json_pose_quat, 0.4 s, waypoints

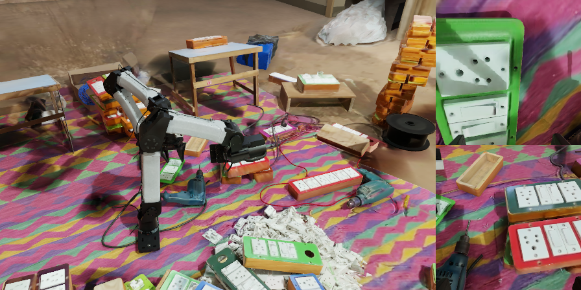R 311 -74 205, 4 86 -51, 100 -4 1, 94. L 121 112 66, 16 -16 -97, 90 -39 22, 66. Camera 82 -1110 906, 15 83 -54, 98 -18 0
{"right": {"position": [0.311, -0.074, 0.205], "rotation": [0.339, -0.624, -0.605, -0.359], "gripper": 0.094}, "left": {"position": [0.121, 0.112, 0.066], "rotation": [0.113, 0.832, 0.542, 0.025], "gripper": 0.066}}

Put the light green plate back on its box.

{"right": {"position": [0.309, -0.072, 0.209], "rotation": [0.358, -0.620, -0.594, -0.366]}, "left": {"gripper": 0.065}}
